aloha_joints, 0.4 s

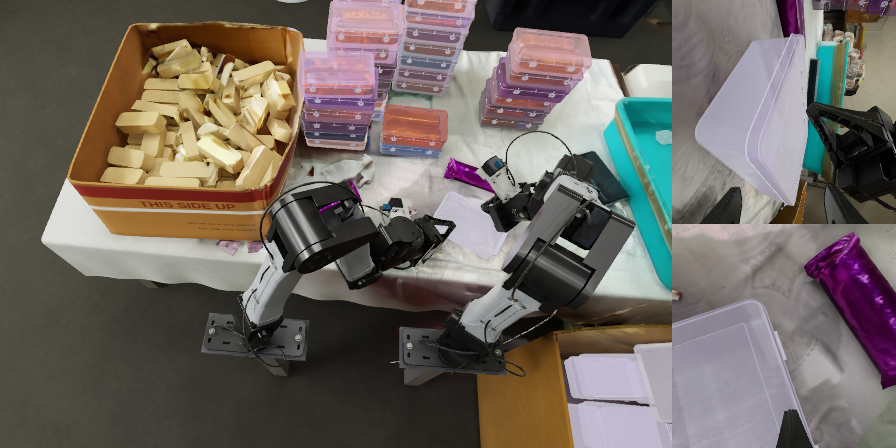R joints -32 94 53 -37 -34 -69, 310 -281 55, 44 38 -81, 66 -75 0, 0. L joints -58 116 33 66 0 -90, 243 -186 49, 51 -81 -28, 16 -24 96, 51. Camera -164 32 839, 46 2 -89, 7 -100 1
[-1.007, 2.017, 0.570, 1.157, -0.005, -1.578, 0.55, -0.550, 1.644, 0.927, -0.651, -0.587, -1.206, 0.00]

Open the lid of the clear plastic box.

[-0.997, 2.015, 0.570, 1.144, 0.017, -1.571, 0.54, -0.549, 1.632, 0.899, -0.659, -0.545, -1.193, 0.00]
